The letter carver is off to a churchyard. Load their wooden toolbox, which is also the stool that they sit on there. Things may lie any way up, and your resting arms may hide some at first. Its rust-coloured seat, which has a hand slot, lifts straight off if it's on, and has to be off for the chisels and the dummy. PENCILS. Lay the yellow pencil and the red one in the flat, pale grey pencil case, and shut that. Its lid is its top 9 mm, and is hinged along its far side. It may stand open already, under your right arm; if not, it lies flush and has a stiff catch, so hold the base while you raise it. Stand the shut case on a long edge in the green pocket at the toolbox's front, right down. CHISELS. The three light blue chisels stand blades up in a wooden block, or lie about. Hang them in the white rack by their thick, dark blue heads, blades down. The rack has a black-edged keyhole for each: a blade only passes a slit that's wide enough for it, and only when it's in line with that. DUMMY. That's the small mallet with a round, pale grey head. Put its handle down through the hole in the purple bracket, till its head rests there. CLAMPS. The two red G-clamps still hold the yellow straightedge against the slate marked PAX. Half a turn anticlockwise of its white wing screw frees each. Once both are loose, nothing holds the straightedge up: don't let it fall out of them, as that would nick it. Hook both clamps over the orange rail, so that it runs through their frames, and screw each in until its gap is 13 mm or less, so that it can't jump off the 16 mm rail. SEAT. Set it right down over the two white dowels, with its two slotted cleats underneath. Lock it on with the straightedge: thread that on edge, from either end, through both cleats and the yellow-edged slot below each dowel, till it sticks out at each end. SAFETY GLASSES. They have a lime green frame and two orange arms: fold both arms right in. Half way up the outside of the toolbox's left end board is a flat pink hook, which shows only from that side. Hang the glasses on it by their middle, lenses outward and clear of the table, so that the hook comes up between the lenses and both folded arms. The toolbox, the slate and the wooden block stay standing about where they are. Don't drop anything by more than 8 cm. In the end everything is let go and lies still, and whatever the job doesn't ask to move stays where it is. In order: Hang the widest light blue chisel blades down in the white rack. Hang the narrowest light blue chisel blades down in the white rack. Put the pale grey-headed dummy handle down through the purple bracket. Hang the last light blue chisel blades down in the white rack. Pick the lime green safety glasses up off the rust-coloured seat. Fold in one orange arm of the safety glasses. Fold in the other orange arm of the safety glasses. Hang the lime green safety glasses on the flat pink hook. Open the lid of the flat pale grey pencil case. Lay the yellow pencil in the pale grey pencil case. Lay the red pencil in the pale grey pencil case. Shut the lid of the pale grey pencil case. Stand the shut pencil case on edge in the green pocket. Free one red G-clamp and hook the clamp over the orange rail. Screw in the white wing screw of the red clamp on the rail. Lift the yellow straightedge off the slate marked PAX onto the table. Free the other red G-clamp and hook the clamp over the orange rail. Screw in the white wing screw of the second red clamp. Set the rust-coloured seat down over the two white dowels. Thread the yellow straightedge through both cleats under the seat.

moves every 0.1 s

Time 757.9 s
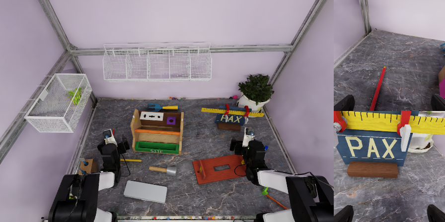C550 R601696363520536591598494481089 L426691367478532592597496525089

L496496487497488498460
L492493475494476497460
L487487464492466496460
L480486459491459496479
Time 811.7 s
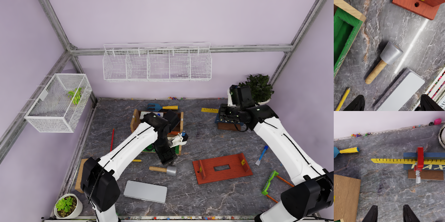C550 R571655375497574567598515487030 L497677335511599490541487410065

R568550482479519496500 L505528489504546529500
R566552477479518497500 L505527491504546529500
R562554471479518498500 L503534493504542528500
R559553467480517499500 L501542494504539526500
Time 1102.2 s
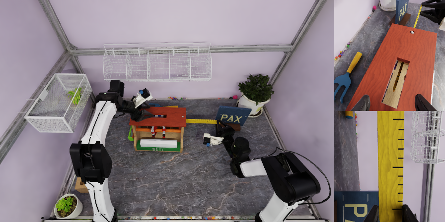C550 R564673379472497596502400497027 L476658388578559523528500404052

R468501506
R468501506
R473501506
R478501505
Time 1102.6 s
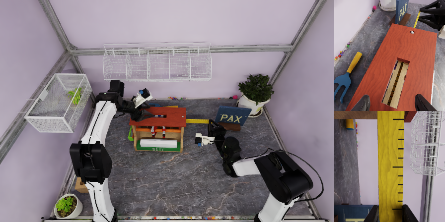C550 R554673379472497596501400497027 L476658388578559523528500404052

R481501505
R483501505
R486501506
R488501505
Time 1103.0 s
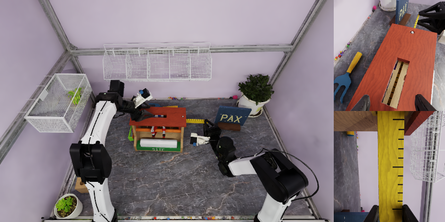C550 R549673380472497596501400497027 L476658388578559523528500404052

R489501505
R489501505
R488501505
R489501505
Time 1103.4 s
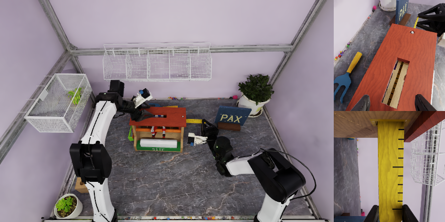C550 R546673380472497596501400497027 L476658388578559523528500404052

R493501505
R495502505
R497502504
R497501504
R498501504
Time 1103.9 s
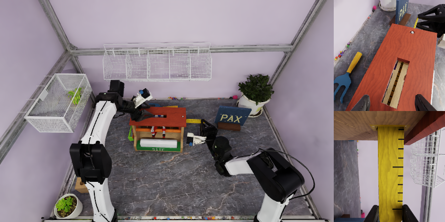C550 R545673380472497596501400497027 L476658388578559523528500404052

R498501504
R498501504
R499500503
R500499502
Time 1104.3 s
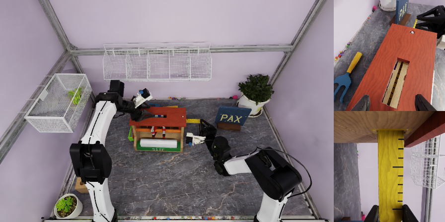C550 R544674381471497596502400497027 L476658388578559523528500404052

R501499502
R502499502
R502499502
R502499502
hold
R500499501
R500500500500499500490
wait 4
R499500501
R499500502
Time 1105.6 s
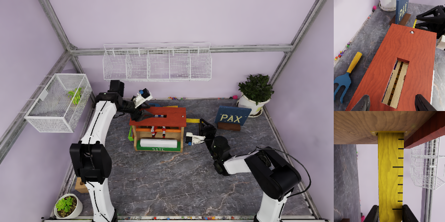C550 R544674381471496596502400497027 L476658388578559523528500404052

hold
hold
hold
hold
R499501500499499500490
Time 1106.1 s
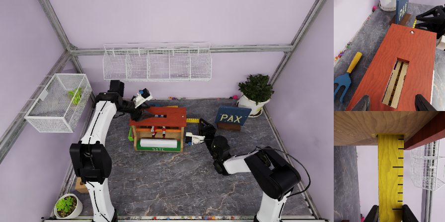C550 R543674381470496595502400497027 L476658388578559523528500404052

R497501500
R496501499
R495501499
R494501499
R493501499
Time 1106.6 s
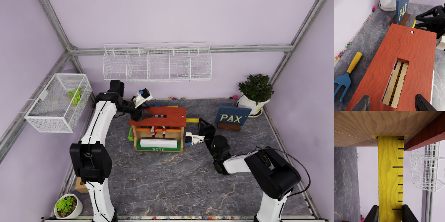C550 R543674382470496595502400497027 L476658388578559523528500404052

R493501500
R491501499
R491501499
R490501498
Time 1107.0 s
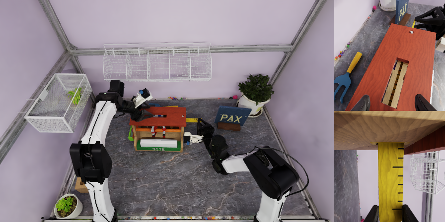C550 R541674382469497595502400497027 L476658388578559523528500404052

R490501498
R489501498
R491501498
R490501498
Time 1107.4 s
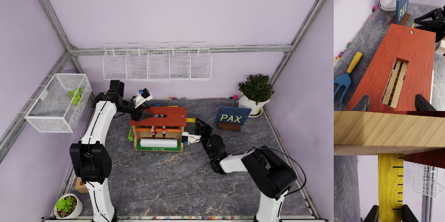C550 R539674382470497595502400497027 L476658388578559523528500404052

R490501498
R490501498
R490501498
R490501498
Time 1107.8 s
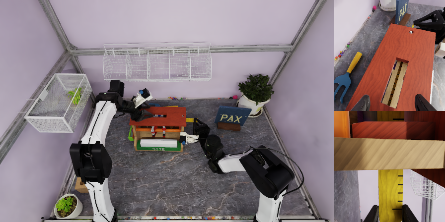C550 R536674382470497595502400497027 L476658388578559523528500404052

R491501498
R490501498
R490501498
R490501498
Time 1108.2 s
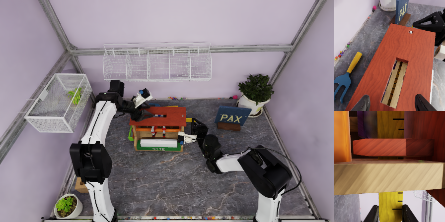C550 R534674383470497595502400497027 L476658388578559523528500404052

R490501497
R490501497
R491501497
R493501497
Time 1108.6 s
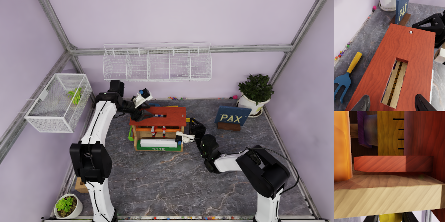C550 R532674383470497595502400497027 L476658388578559523528500404052

R495501497
R497501497
R497501497
R497501497
R497501497
R498501497
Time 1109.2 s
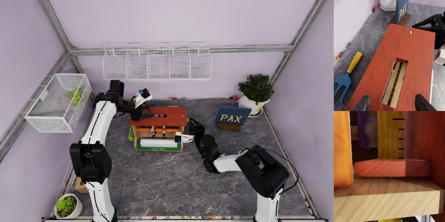C550 R531674383470497595502400497027 L476658388578559523528500404052

R498501498
R499501498
hold
R500500500
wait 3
R500500500500500500520 L487496484500498500500
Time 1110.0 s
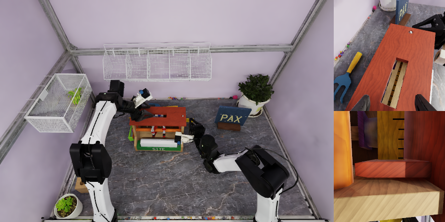C550 R531674382470497595502400497029 L476658388578559523528500404052

R500500500500500500520 L475493467500496500500
R500500500500500500516 L463492455500485500500
L457488454503474501500
R504500492 L457491459504464501500
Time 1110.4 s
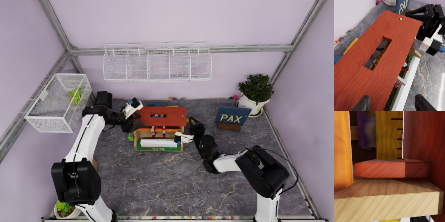C550 R531674382471497596502400497046 L465657371573560532542496410052

R508501483 L456495468504458502500
R519501468 L452499476503453502500
R528499456 L448502479501450501500
R536490450 L445502478501449501500
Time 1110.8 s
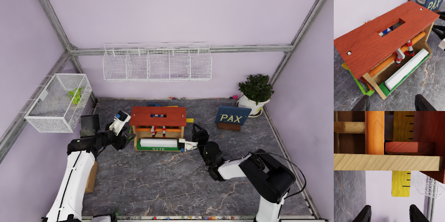C550 R536677373470501595500400501046 L452657355553560560575499434052

R540486450504500502500 L443502475500448500500
R528488465504500502500 L451502482500456500500
R516491482503500502500 L460503488500465500500
R505494495 L472504499499477500500
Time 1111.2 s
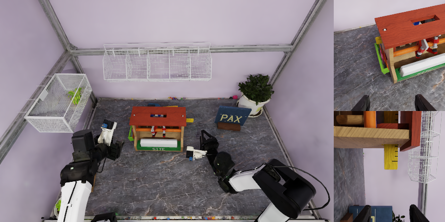C550 R543674363470497595502400498046 L441656346528559576594499466052

R505498497 L480506503498485501500
R505499496 L485504506499490501500
R505499497 L488503505500493501500
R503499496 L491502505500495501500
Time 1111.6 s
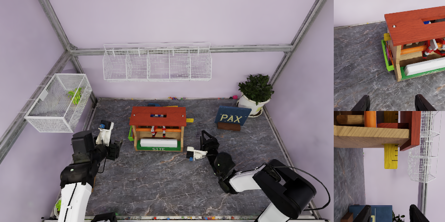C550 R543674362470497595502400498046 L439657346522560577596499473052

R502498497 L491502505500495502500
R501498499 L493502505500496502500
L495502504
L498501503
